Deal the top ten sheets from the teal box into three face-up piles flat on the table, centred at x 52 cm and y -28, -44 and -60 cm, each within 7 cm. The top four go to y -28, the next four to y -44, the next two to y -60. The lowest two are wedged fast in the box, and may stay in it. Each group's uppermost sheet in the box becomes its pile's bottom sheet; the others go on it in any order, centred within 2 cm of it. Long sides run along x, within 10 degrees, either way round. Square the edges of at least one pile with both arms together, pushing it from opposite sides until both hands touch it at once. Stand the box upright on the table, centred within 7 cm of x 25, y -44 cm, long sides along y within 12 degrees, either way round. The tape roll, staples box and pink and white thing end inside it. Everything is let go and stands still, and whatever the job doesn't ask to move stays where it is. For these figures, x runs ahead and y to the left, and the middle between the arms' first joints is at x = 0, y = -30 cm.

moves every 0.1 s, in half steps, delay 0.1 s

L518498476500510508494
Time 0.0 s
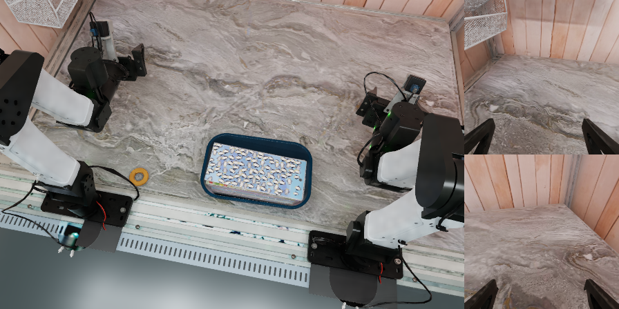C565 R600657364541524588591499458091 L434653400510520597599494491091

L537494452501520516494
L541492442502524518500
L551486439502528522492
L552492436501530524493
L551500439499528525500
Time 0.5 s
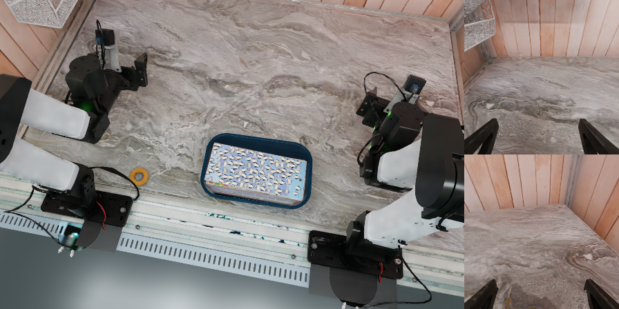C565 R600657364541524588591499458091 L440650390520519596598503479081

L550506435497530525492
L549510433495530527492
L546512435495528526495
L547514433493530528493
L547522429492530532493
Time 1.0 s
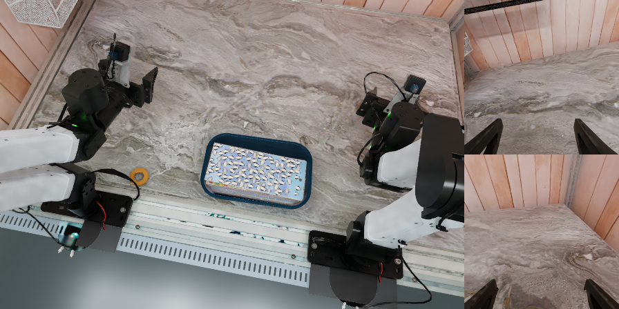C565 R600657364541524588591499458091 L451646378535519592591516462072

L540526435490526531495
L539528433490524533492
L537532431491522535492
L532524438492520532500
L531516441494520532493
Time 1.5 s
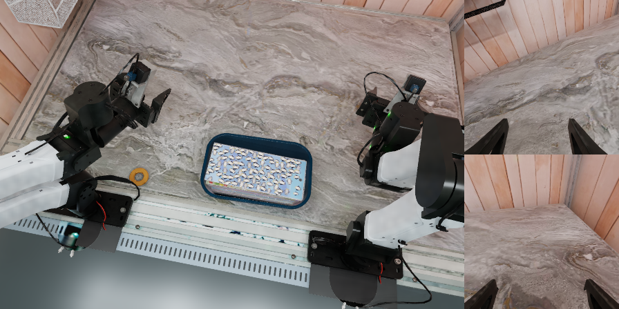C565 R600657364541524588591499458091 L462647363552527581576528442062

L533502442498520531493
L532494448499518527495
L531496445501518526494
L527500441503516526494
L527500441505516524500
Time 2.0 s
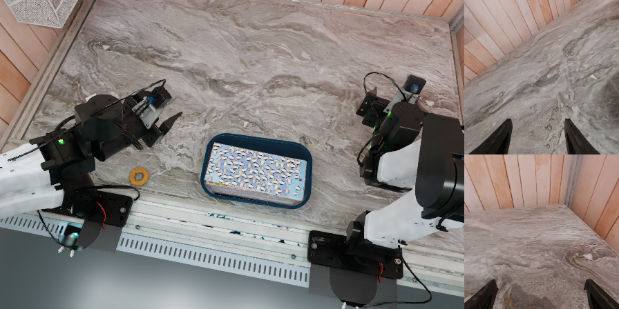C565 R600657364541524588591499458091 L471649350561536571559538429052

L528498439505518524495
L529496443506516521495
L529494445506514521500
L533498442504514522494
L533496442504514520494
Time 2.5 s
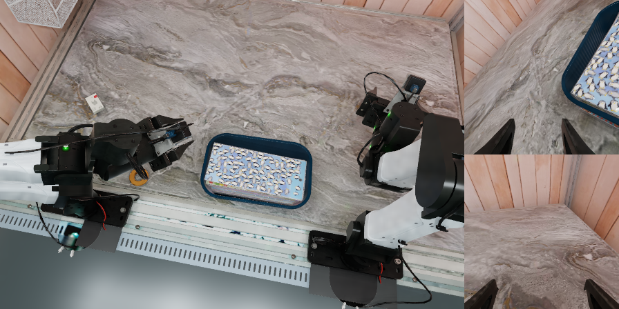C565 R600657364541524588591499458091 L479651336567544560539547421048

L534492446503512516500
L533492444503514516494
L537492441503514516495
L537492441503514514500
L541494441501516514494
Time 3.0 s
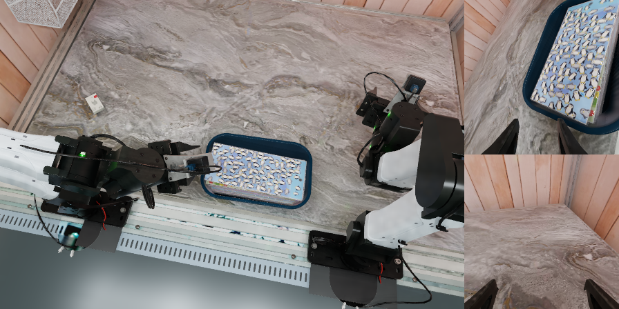C565 R600657364541524588591499458091 L488654320569555548515554417040

L539494441501516514494
L539492443500516512500
L530488459500510508500
L524492467500508508495
L520492469499508506495
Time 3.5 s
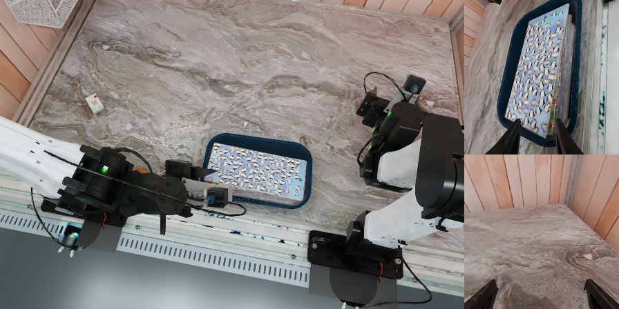C565 R600657364541524588591499458091 L494655310568561541500555417035

L521494465499510506500
L520494469499508506500
L519492474499508504500
L516492476499506504500
L514492477497506505500
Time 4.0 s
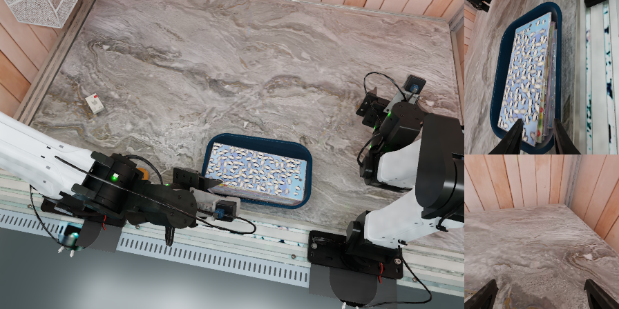C565 R600657364541524588591499458091 L497656305567564537493556417032

L514492477499506504500
L514494479499506504500
L512494481499506504500
L510494488
L508490490
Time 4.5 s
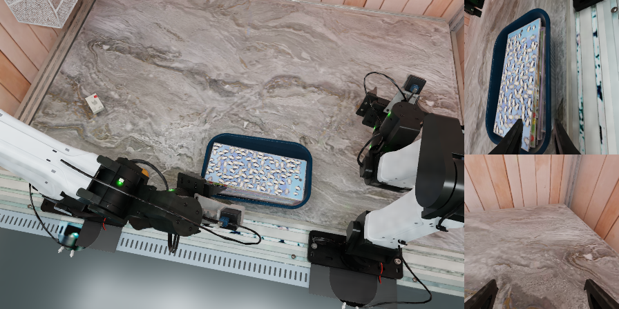C565 R600657364541524588591499458091 L499656301566566535488555418032

L507490493
L507490493
L507492493
L505492495
L505490495
L505490495
L505490495
L505490495
L505490495
L505490495
L505492495
L503496495
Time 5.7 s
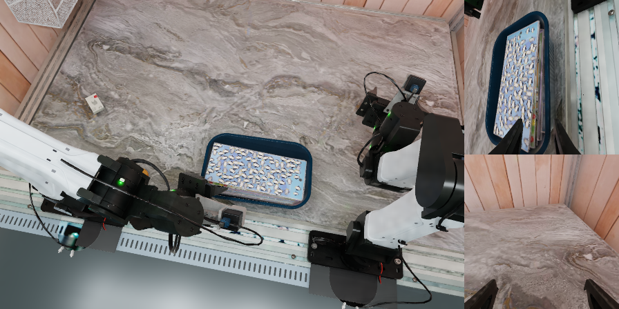C565 R600657364541524588591499458091 L500655301567566534488555417032

hold
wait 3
L515516503
L526528507
L532534508500498498500
L528522508497498495500
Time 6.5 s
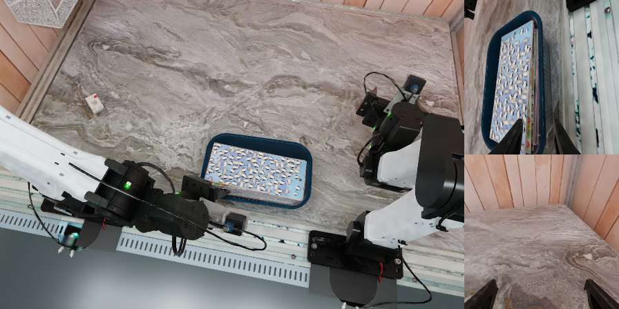C565 R600657364541524588591499458091 L502659300565568534485555418032

L522516510496498493500
L517516511496498493500
L511522512
L505528513
L502524512
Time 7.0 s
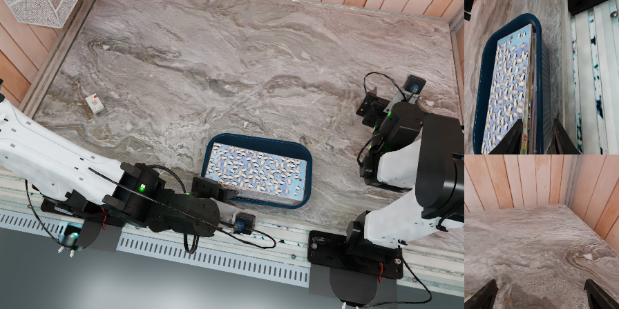C565 R600657364541524588591499458091 L505662301566567533486555417032

L502522512500498498494
L502522512500498498494
L501526514
L499522515
L497518513
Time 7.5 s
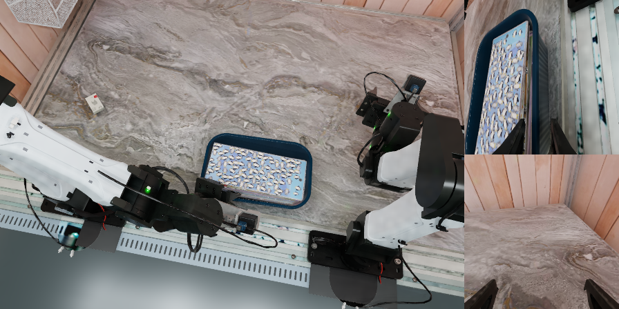C565 R600657364541524588591499458091 L506665302566567533486555417028

L496510511
L496512509
L494512509
L492512510
L492512510
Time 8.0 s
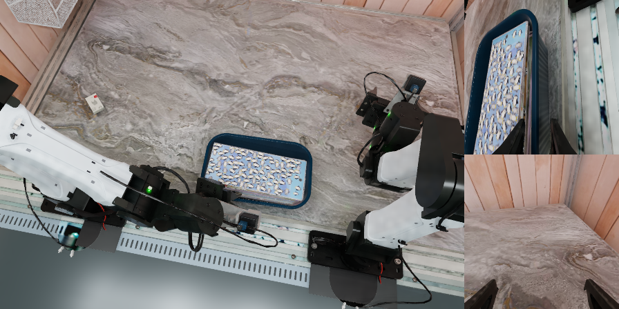C565 R600657364541524588591499458091 L507664302567567533486555417028

L492512510
L492512510
L492512510
L494510509
L499504506
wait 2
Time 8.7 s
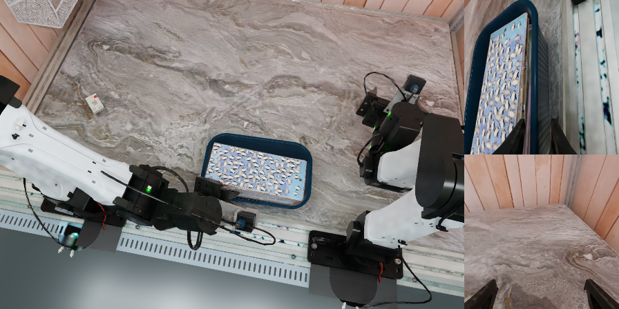C565 R600657364541524588591499458091 L506666303566567534487555417028

hold
hold
R480492492488490500500 L500502502500500500491
R460484484476482501500 L498502500500500500491
R444476475465474501500 L498502500500500500484
R436484474455468501500 L498502500500500500487
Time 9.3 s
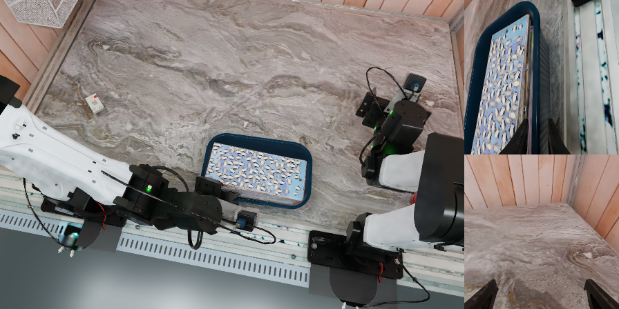C565 R598653363538526589592498461091 L506666303567567534487554417017

R435510471443466502495 L500502500500500500489
R432526465437466503495 L498504498500500502493
R428528460435466503500 L497504505498506502495
R430520455437466503500 L495506513498512502495
R431508453441466502500 L493506524496520503494
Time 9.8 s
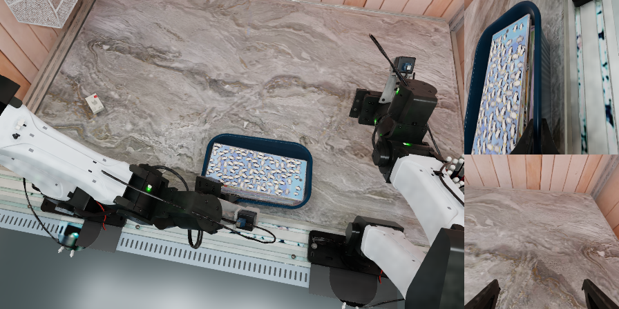C565 R584647359518551584598491484087 L507666304567566533487554417008

R433502451443466502500 L487508527496528503494
R433498451445466501495 L486508531495534505494
R432494449447466501495 L486508530495540505494
R431502451447466501500 L488510529495546507494
R428510449447466501500 L487510527495552507494
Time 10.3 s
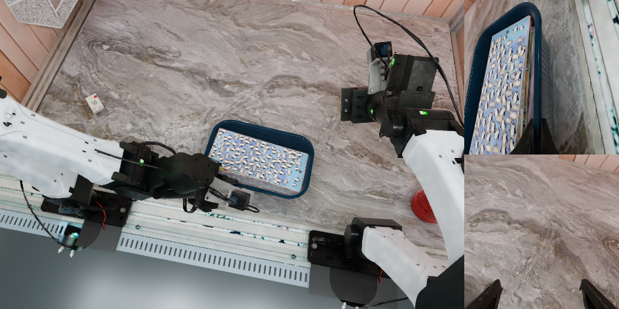C565 R573644355503571570599490506082 L506666313571567523477553418008

R427516452447466501500 L489512527495556507494
R425516454449466500500 L489512525495558507494
R426512456451468500500 L490512522493560507494
R426508456453468499500 L492514520494560509494
R428506458453468499500 L491514518494558511494
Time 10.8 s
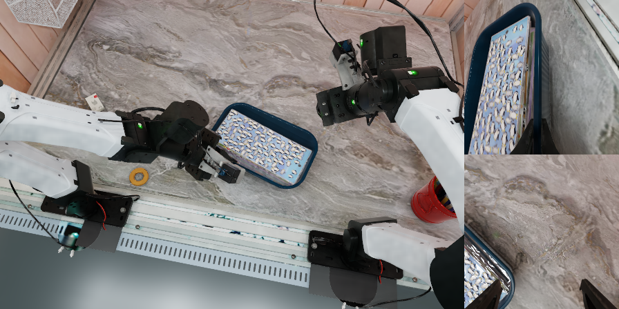C565 R558645349490588546595495530082 L505666325574567504457551425008

R430504457453468499500 L491516514492556512494
R430504457453468499500 L488516511492554512494
R429504453453468501500 L485518507492550512494
R429502453451468502500 L482518500491542514494
R433502453453470501500 L481518496491536514494
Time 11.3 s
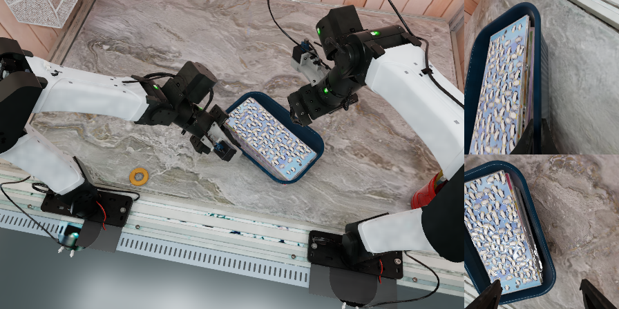C565 R541647345483597515586507550082 L508666335571568482437550440008

R453500459463476499500 L479520486491526514494
R469510457471484500495 L478518480491518514494
R480514461480490500495 L477518476493512514494
R483518467482494502500 L479518476492510512494
R484522471484496501500 L479518478492508512494
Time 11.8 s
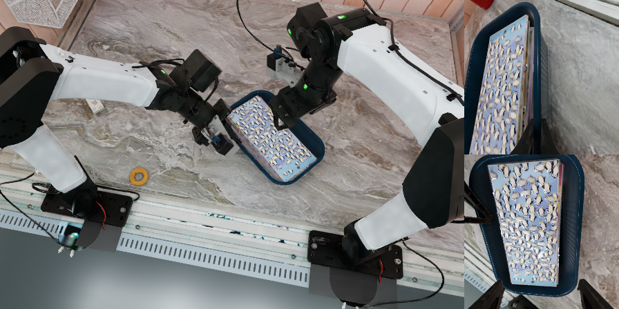C565 R534648342482598501581514557078 L508666337569568476432550446008

R486526470484496499500 L481518479492506512494
R487524474485498499500 L481518479491506514494
R487520478488498500500 L481518479491506514494
R488520480488500500500 L481518479491506514494
R490520480488500500500 L481518479492504512494
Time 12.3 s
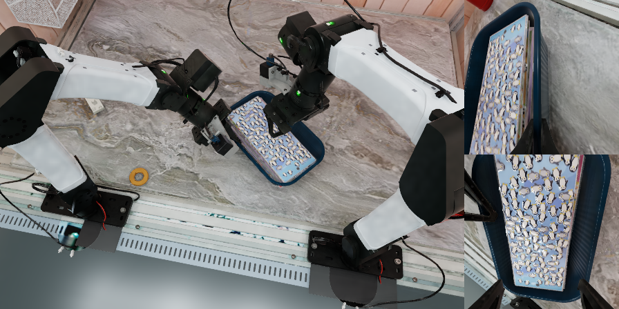C565 R531652339482598496579517559078 L508666336569568475432550447008

R490518482487500499500 L481518479492504512494
R494512483490500500500 L481518479492504512494
R497508484490500500500 L481518479492504512494
R499506484492500500500 L481518479492504512494
R499506484492500500500 L481518479492504512494
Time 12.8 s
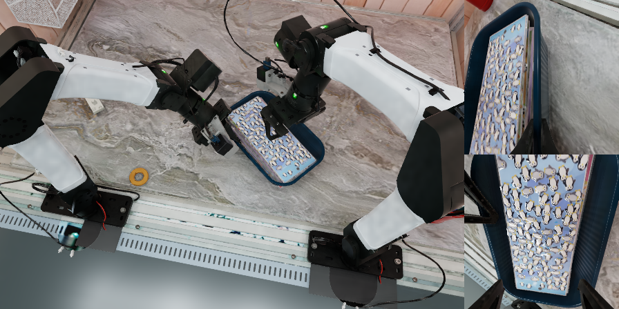C565 R530653338482598494579518559078 L508666336569568475431550447008

R499506484492500500500 L480518482492504512494
R499506484492500500500 L480518484492502512494
R499504484492500500500 L481516486492502512494
R499504484492500500500 L483518485492500512494
R499504484492500500500 L483518485492500512494
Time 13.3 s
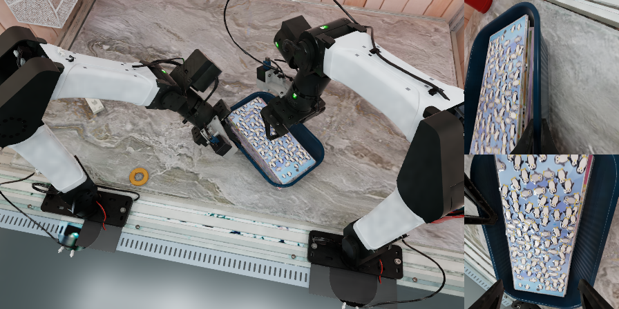C565 R530654338482598495579518559078 L507666336569568474431550448008

R499504484492500500500 L483516487492500512494
R499504484492500500500 L483516487492500512494
R501504485491500498500 L483516487492500512494
R501504487493500497500 L483516487492500512494
R502504491 L483516487492498512494
R503502493 L483516487492498512494
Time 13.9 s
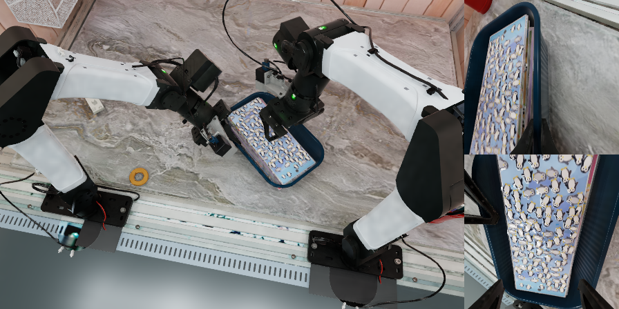C565 R529654338482598493579519559078 L507666336568568474430550448008

R503502493 L483516489492498512494
R505502493 L483516489492498512494
R505502493 L483516489492498512494
R505502493 L483516489492498512494
R505502493 L483516489492498512494
R505502493 L484516491492498512494
R503502495 L484516491492498512494
R504502497 L484516491492498512494
L486516491492498512494
